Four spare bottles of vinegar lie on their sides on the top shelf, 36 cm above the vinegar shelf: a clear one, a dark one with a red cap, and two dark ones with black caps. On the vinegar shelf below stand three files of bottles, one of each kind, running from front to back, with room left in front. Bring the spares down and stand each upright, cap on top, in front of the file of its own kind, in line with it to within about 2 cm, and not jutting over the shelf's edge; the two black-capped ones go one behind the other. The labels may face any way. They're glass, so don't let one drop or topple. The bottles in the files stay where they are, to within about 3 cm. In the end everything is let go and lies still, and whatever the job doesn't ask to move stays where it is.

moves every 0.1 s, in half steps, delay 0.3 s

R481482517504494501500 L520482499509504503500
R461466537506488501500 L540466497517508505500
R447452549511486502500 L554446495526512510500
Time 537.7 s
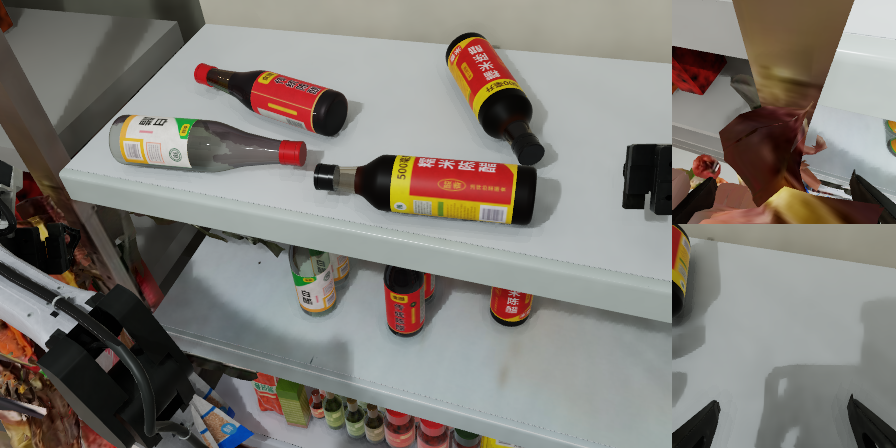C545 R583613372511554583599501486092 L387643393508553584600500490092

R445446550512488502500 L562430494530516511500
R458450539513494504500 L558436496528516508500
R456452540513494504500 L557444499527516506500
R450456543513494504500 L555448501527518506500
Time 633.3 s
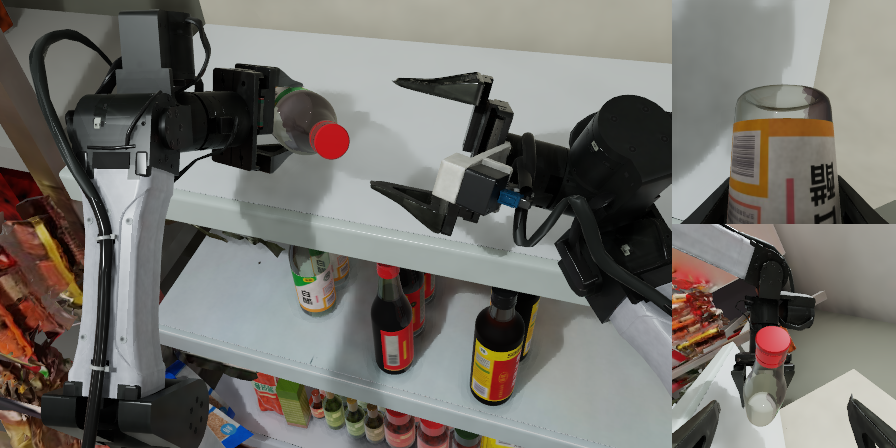C545 R506585360405481524527413541092 L483602393561546565516413547065

R517536552486502490500 L562484457494544475490
R515538552485504492500 L558482458494542475490
R512534551485504492500 L554484459494538477490
R512532549485506494500 L550484459494536477490
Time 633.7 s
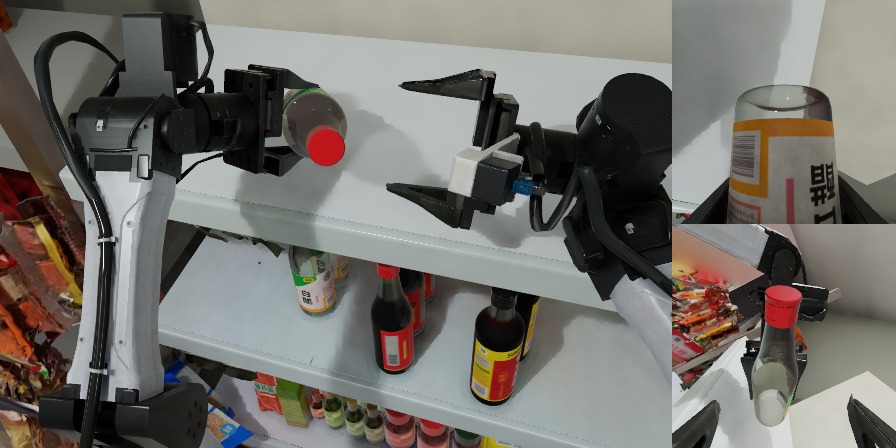C545 R508588362403487520520412542092 L487601390569543558516413546065

R512530551487506494500 L548482458492536477490
R510530549485508496500 L542482461492534479490
R508526545486510498500 L540484463492532479490
R507526543486510500500 L540484463493532481490
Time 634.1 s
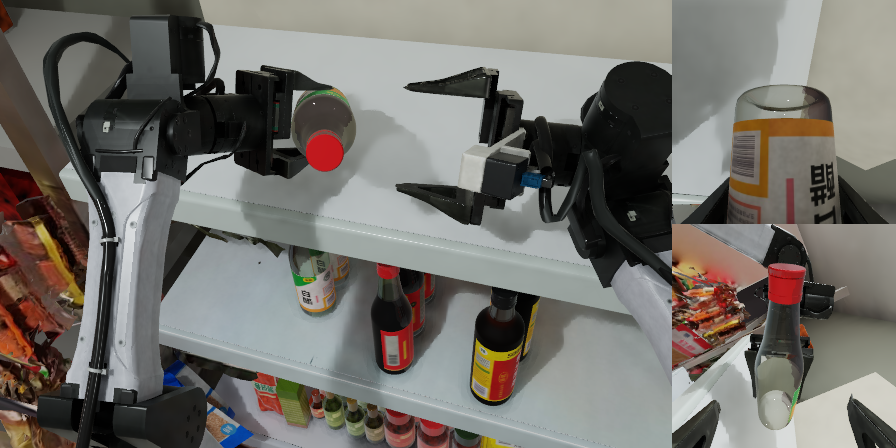C545 R510589364402491517516411543092 L491600388574540553516412545065

R505524544486510500500 L537486466493530481490
R505524544484510501500 L533486466491528483490
R506526546484512501500 L531486468491526483490
R506524546484512501500 L530486471493526483490
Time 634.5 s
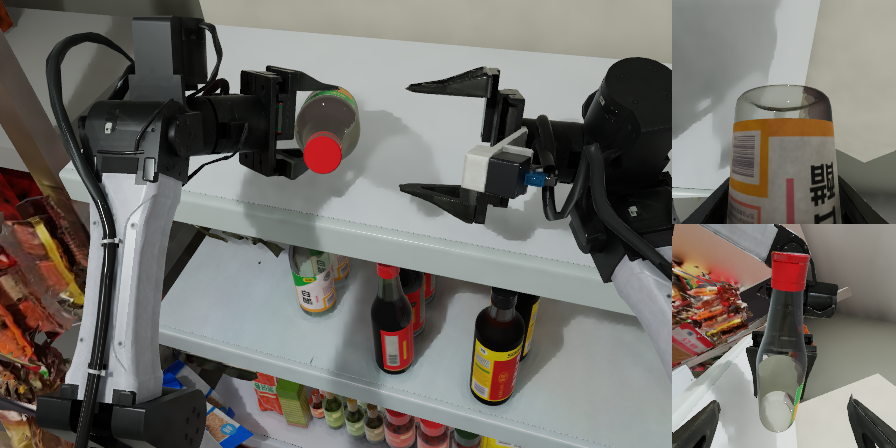C545 R510590364402492517515411542092 L492600387576539551516412544065

R506524546484512501500 L530484471493526483490
R506524546484512501500 L530486471493526483490
R506524546484512501500 L530486473493526483490
R506524546484512501500 L530486473493526483490
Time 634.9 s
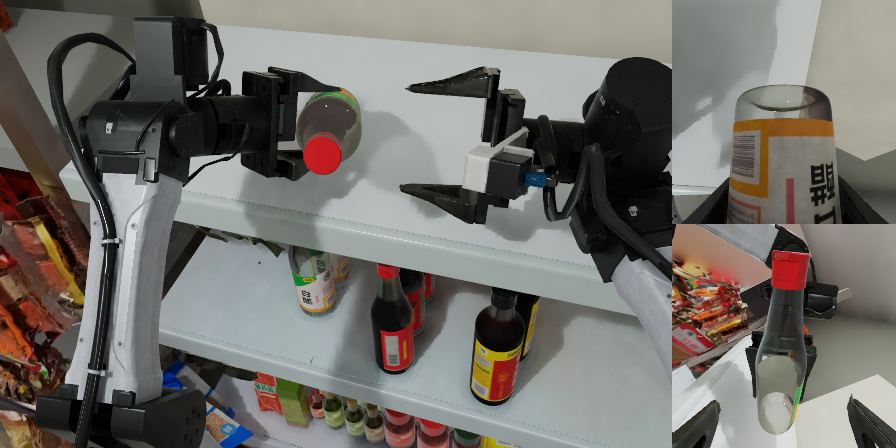C545 R510590364402492517515411543092 L493600387577539550516412545065

R505520542486512500500 L530486473493526483490
R505514530492510501500 L530486473493526483490
R503506518496506501500 L528486473493526483490
R502504512 L526488473493524485490
R502504510 L525490478494522487490
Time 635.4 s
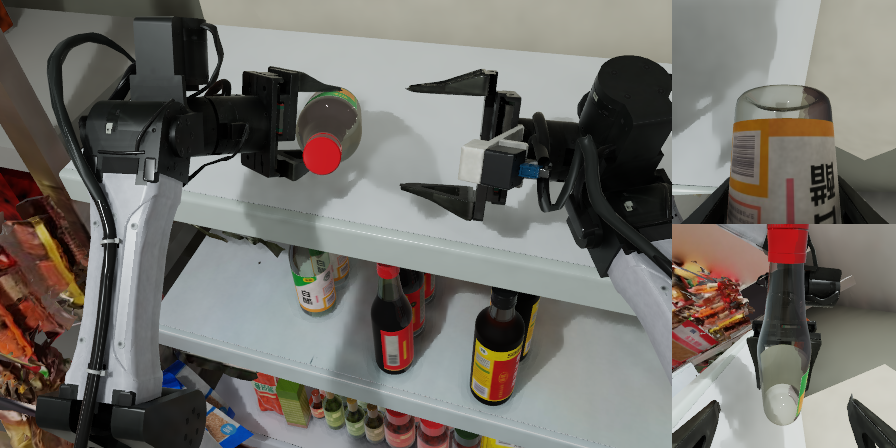C545 R511592368402493520516413548092 L493600387577539550516412544065

R502502510 L521492480494520489490
R502502510 L521492480494518489490
R502502510 L521492480494518489490
R502502510 L519492483494518489490
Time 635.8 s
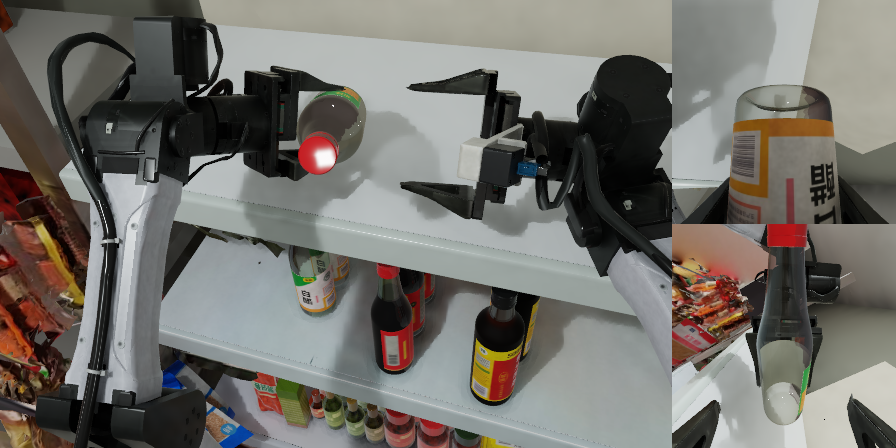C545 R511592368402493520516413548092 L494599386579538548515412545065

R502502510 L519492483494518489490
R501502508 L519492483494518489490
R501500504 L519492483496518488490
L519492483496518490490
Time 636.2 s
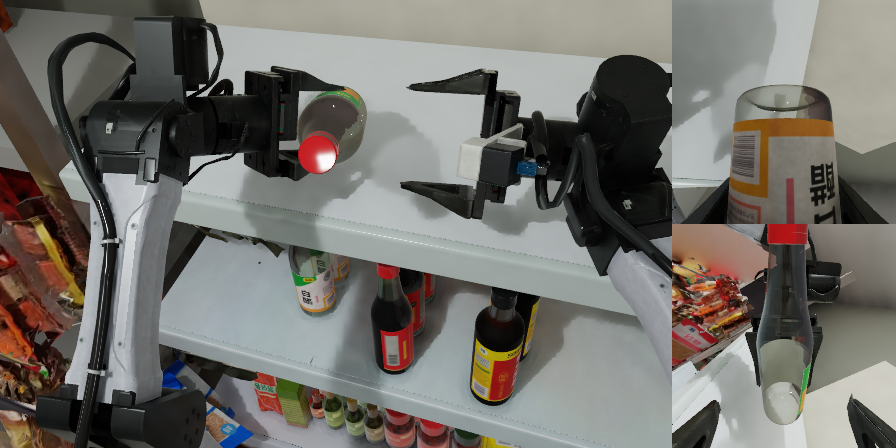C545 R511593369402493521516414548092 L494599386579538548515412545065

L519494481494518491490
L519494481494518491490
L519492481494518491490
L519492481496518490490
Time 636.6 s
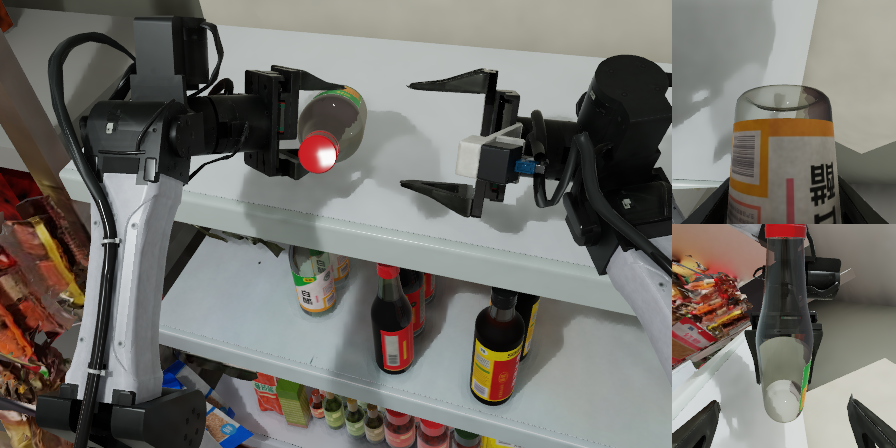C545 R511593369403493521517414548092 L494599386580537548515412545065

L519492481496518490490
R478494504502500500500 L521492480496518490490
R455488508504502497500 L521492482496518490490
R433486511 L523492480496518490490
R429486512508502497500 L521492480496518490490
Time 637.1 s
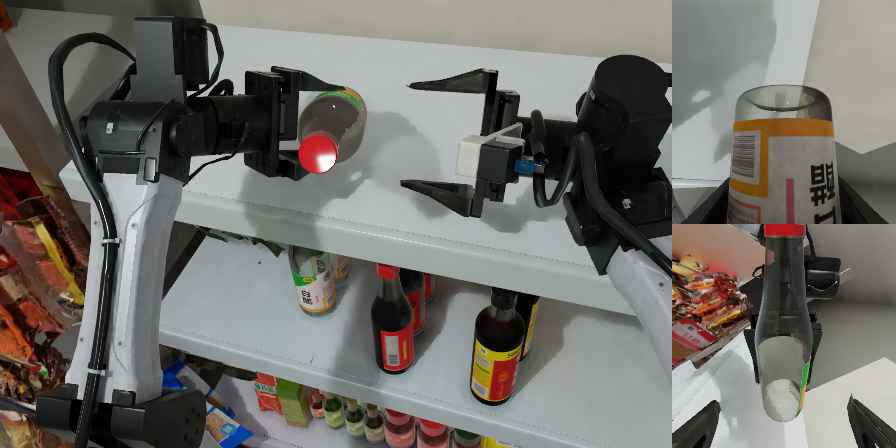C545 R510592370403494522517415549092 L494599386580538547515412545065

R439490514506504499500 L521492482494518491490
R450492514506504499500 L519492481494516491490
R457494511 L519492481496516490490
R461494507 L519492481496516490490
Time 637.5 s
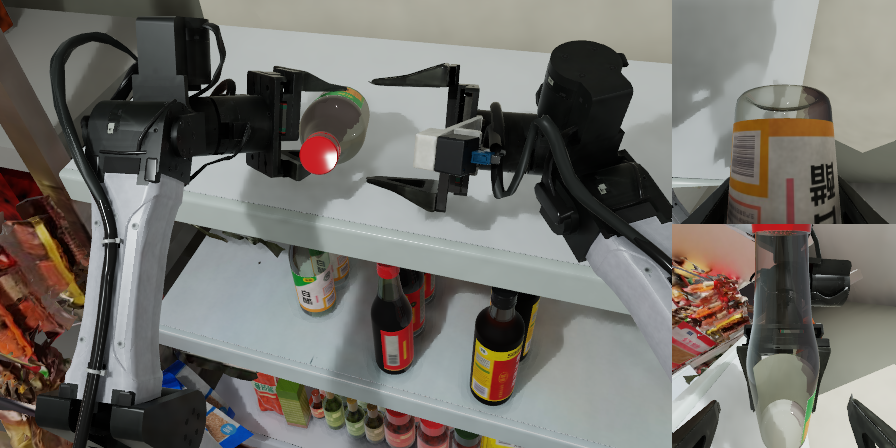C545 R499591371402495521515414549092 L494599386580537547515412545065

R466496504 L517492481496516490490
R476498502 L517492481494516491490
R480498501 L515492481494516491490
R480498499 L515490479496516490490
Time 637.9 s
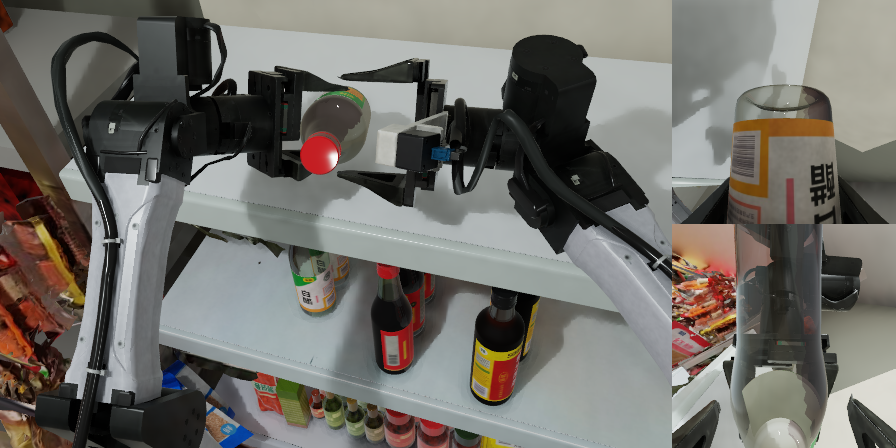C545 R493590372403495522515413547092 L495599385580537547515412545065

R475498498 L515490479496516490490
R479500497 L515490479496516490490
R483500497 L513490480496516490490
R488502498 L513490480496516490490
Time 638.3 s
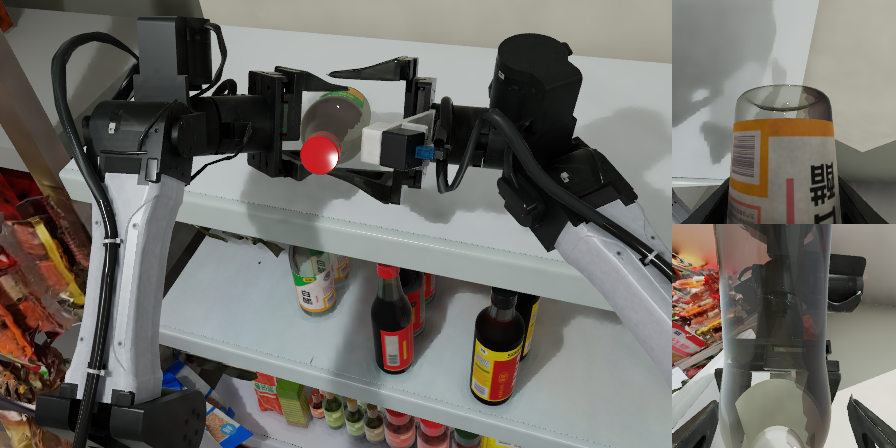C545 R491590373403495523515413547092 L495599385580537547515412545065

R489500496500496498460 L511490480496516490490
R489502498500496498460 L511492482496514490490
R491498497502496500460 L512492484497514492490
R496494499504498501460 L512494484497516492490
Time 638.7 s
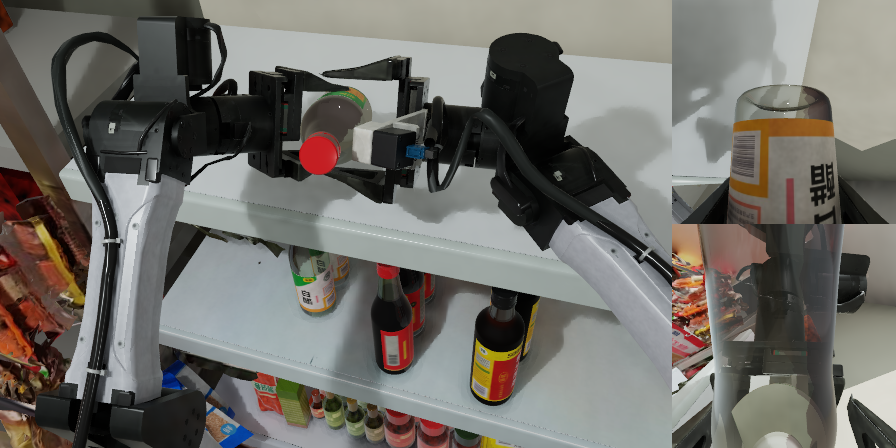C545 R490590373403497523514414548071 L495599385581537546515412545065

R498494498504498501460 L514494484497516492490
R498494498504498501460 L514494484497516492490
R496496499 L514494484497516492490
R495494497 L514494484497516492490
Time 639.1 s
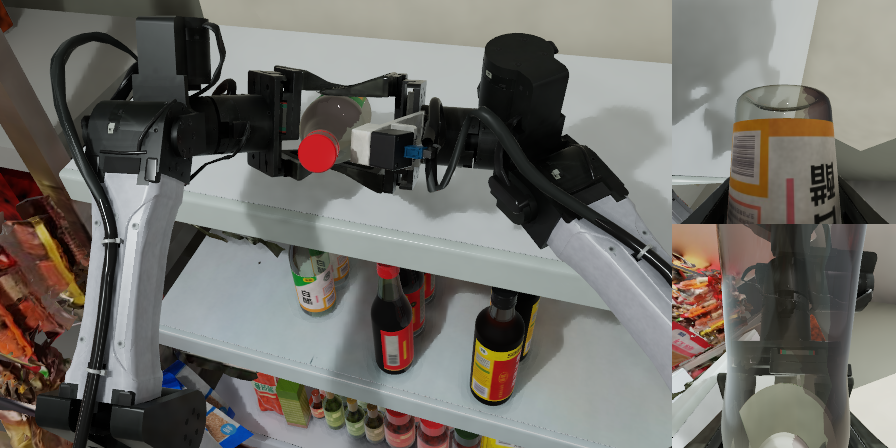C545 R490591373403497522514414549066 L495599385581537546514412545065

R495496497 L514494484497516492490
R495496497 L514494484497516492490
R495496497 L514494484497516492490
R495494497 L514494484497516492490
R497494494 L515492483499514492490
R497492494504498501490 L515490481499514494490
R497492492506498501490 L513490482499512494490
R497492492506498501490 L511490482501512494490
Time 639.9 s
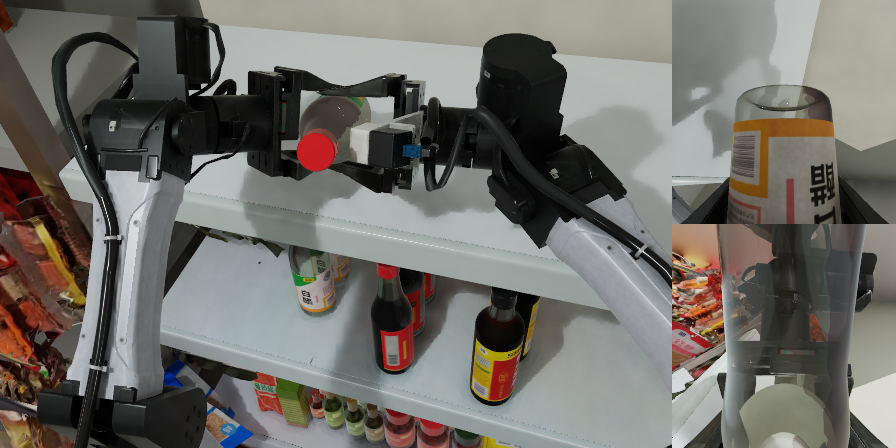C545 R490591374403498523514414550066 L495599386581537545514412546065

R499492492506498501490 L511490482499512494490
R499492494506498501490 L511490482499512494490
R499492494506498501490 L511490482501512494490
R499492492506498501490 L511490482501512494490
R497492492506498501490 L513490482499512494490
R497492492506498501490 L513490482499512494490
R499492492506498501490 L511490482501512494490
R499492494506498501490 L512490484501510494490
R499492494506498501490 L511490482499512494490
R499492492506498501490 L512490484499512494490
R499492492506498501490 L512490484501512494490
R499492492506498501490 L511490482501510494490
R499492492506498501490 L511490482499510494490
R499492492506496501490 L511490482499510494490
R499492494506498501490 L511490482501510494490
R501488492507498503490 L510498488499510496528
R500482488509498503490 L509506494496508499528
R505468481513498506490 L506516501494504501522
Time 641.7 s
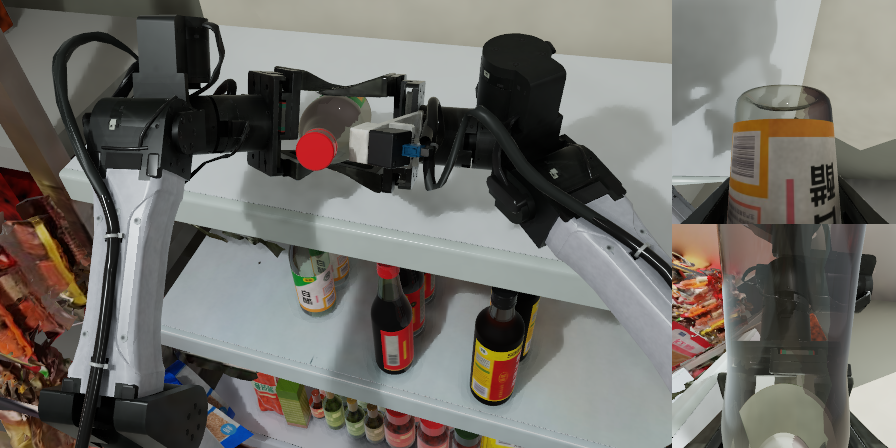C545 R489591374403498523514414550066 L495599386582537544514412546065

R513444465522498509490 L498538523489494508500
R517430457526498510490 L492546528487492510500
R520422452528500512490 L489548530488490512500
R519422454528500512490 L473538523490490512500
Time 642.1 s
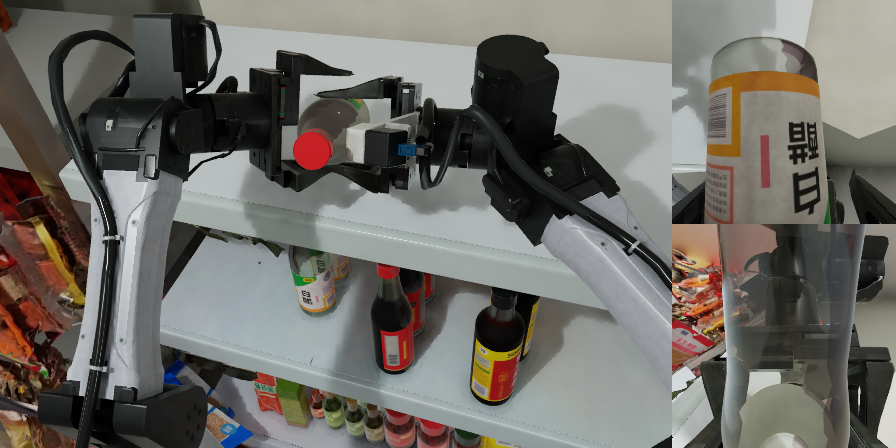C545 R489593375403499523513415551066 L496597383585533540514411544091

R519424454528498512490 L458526517492492511500
R523422429517504515490 L439510508496492511500
R526420402506510521490 L432500503499494508500
R528422402505510519490 L449508512501498508500
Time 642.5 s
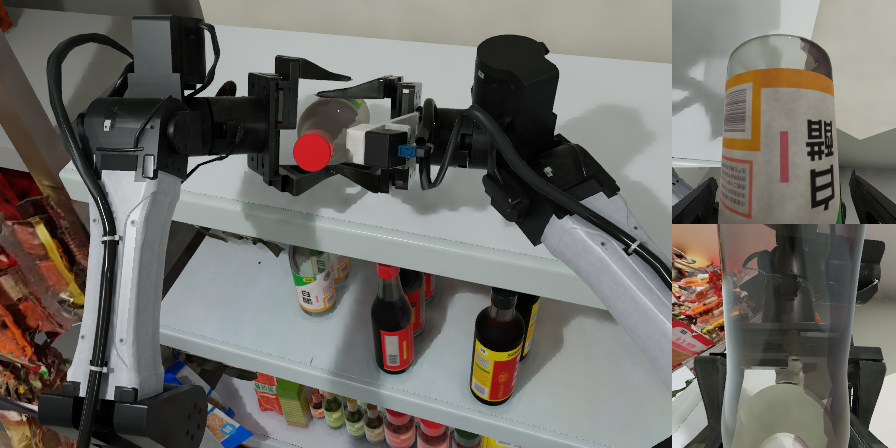C545 R489593375403498523513414550066 L492597381584536540514414549091

R530422388496512525490 L456510530507496507500
R530426388489516530490 L455516544507494505500
R527442408485516529490 L459524543501492506500
R521452419477514532490 L461524545501490504500
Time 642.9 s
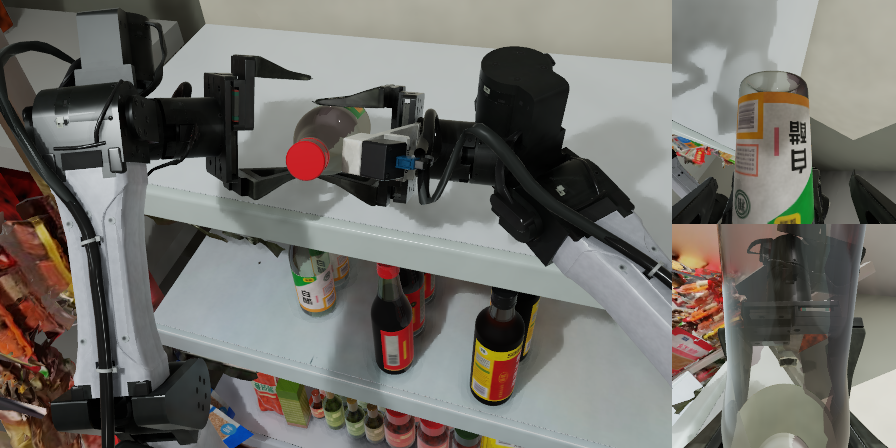C545 R489589366404496526518416552066 L485593378584534542512412546091

R515458429470516537490 L461522545501490504500
R501478433462516541490 L459524545499488504500
R498484441459516543490 L463526545497488505500
R502496465460520541490 L468526542497490505500
